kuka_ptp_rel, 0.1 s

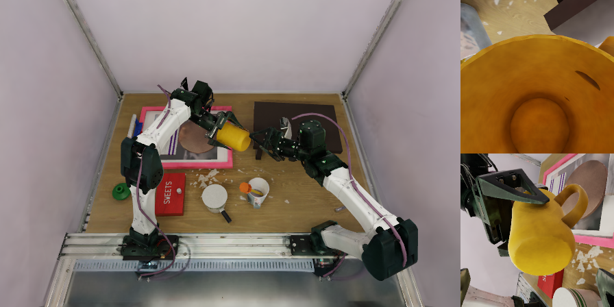R joints 23 63 48 -9 -36 55, 282 -79 260, 46 83 -33, 15 -44 -89, 89. L joints -24 116 109 -71 59 -77, 324 1 225, -25 -83 -51, 78 -48 39, 78. Camera -173 16 950, 51 0 -86, 0 -100 0

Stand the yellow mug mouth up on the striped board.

R: PTP_REL {A1 6.21, A2 -0.63, A3 3.05, A4 -6.83, A5 7.23, A6 -2.40}
R: GRIP(75.2)
L: PTP_REL {A1 2.21, A2 2.36, A3 4.35, A4 -3.49, A5 -2.83, A6 10.19}
L: GRIP(37.1)
